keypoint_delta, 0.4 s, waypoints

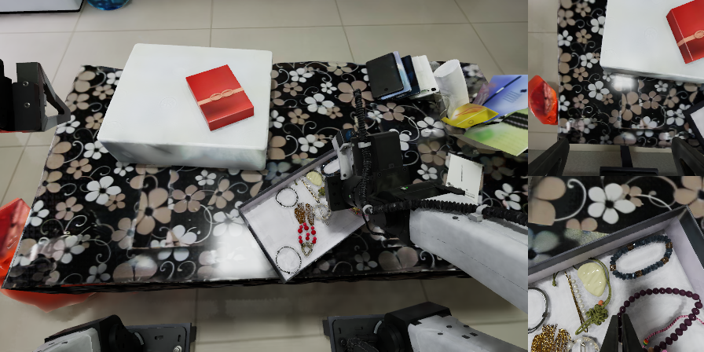R 167 520 248, -10 84 53, 98 0 19, 4. L -288 252 209, -3 89 45, 100 -1 8, 94. Camera 566, 1 89 46, 100 -2 0

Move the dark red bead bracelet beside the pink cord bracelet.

R508513510495497502486498502 L500500500
